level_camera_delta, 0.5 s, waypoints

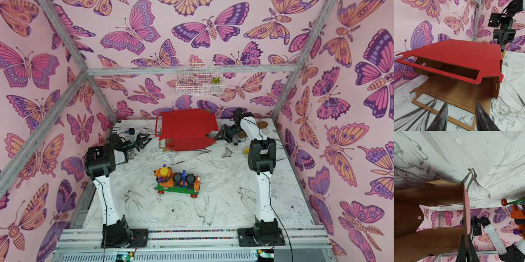R 104 799 595, -76 65 0, -5 -6 -100, 2. L -297 801 611, 89 0 46, 46 -4 -89, 34. Camera 906, -1 77 63, 100 1 0

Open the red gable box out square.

R501504496497500499498 L568510524500502500499
